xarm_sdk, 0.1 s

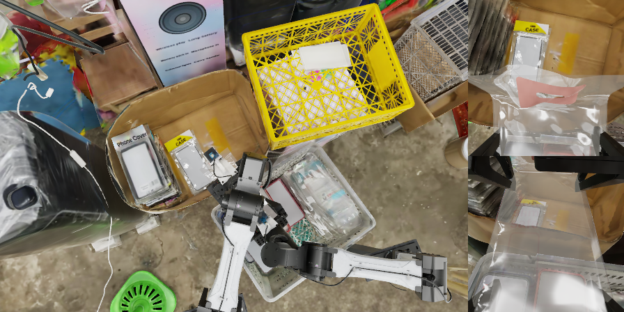R 296 104 905, 82 32 -47, 38 -93 4, 81. L 405 151 937, 47 16 -87, 38 -92 3, 81. Camera 279 167 1857, 18 -5 -98, -28 -96 0
right.set_servo_cartesian([295.8, 104.5, 904.9, 175.2, -61.8, 26.5])
right.set_gripper_position(725)
left.set_servo_cartesian([405.0, 151.0, 937.5, 177.7, -29.6, 23.7])
left.set_gripper_position(728)

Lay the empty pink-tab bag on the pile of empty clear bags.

right.set_servo_cartesian([296.4, 103.5, 909.5, 176.7, -62.6, 24.8])
right.set_gripper_position(626)
left.set_servo_cartesian([403.5, 148.3, 931.9, 178.3, -28.3, 22.6])
left.set_gripper_position(632)
